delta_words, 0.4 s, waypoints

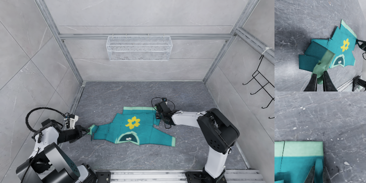R 185 781 449, 6 78 63, 100 -1 -8, 11. L -296 699 275, 50 72 47, 75 -64 18, 11. Camera 799, 0 77 64, 100 0 0

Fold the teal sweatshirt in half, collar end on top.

R right 7 up 4 near 3 ccw 1 close 11 L left 1 down 17 near 8 tipnear 3 tipleft 1 close 11
